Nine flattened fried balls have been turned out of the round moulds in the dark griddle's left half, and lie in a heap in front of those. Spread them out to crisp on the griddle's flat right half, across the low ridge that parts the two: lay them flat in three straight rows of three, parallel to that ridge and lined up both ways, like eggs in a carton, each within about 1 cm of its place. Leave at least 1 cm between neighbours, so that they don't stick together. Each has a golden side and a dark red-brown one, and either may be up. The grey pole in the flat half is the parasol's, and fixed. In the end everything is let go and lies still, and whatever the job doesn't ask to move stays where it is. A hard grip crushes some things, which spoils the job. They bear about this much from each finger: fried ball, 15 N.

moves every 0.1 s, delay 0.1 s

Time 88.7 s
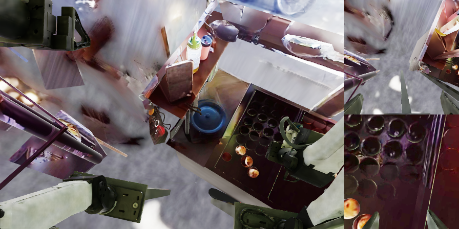C566 R583685290517591539593498464056 L449565317510589545599497483092

R465506484496493501500
R467505487497494500500
R465507484496494501500
R472506482496496500500
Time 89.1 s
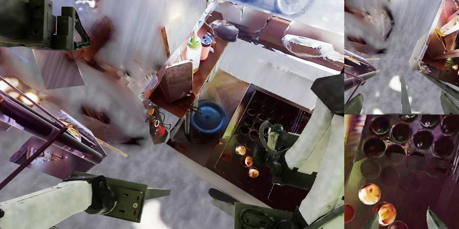C566 R570687288510591540597500477056 L449565317510589545599497483092

R482503485497499499500
R488505485496501499500
R492506487496502499500
R494507488497502499500
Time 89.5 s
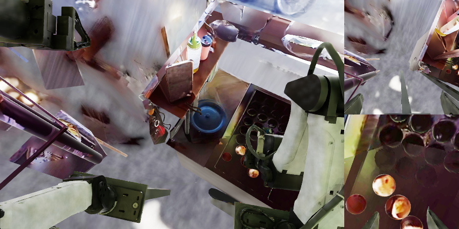C566 R564690286507592539598501482056 L449565317510589545599497483092

R496506492
R496506495
R496506496499501498500
R496506499
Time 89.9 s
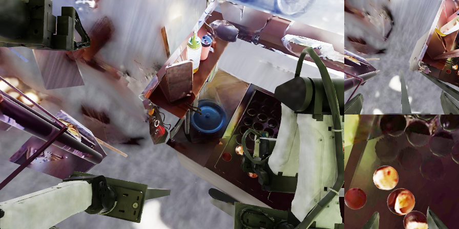C566 R561692283506593537598501482056 L449565317510589545599497483092

R498504499
hold
hold
R501499500
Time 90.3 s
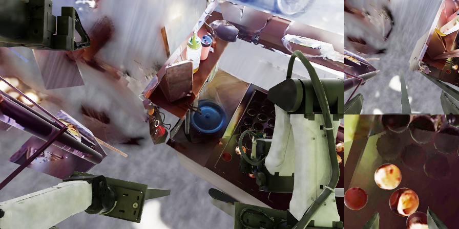C566 R560694283506593536598501482056 L449565317510589545599497483092

hold
hold
R502499499
hold
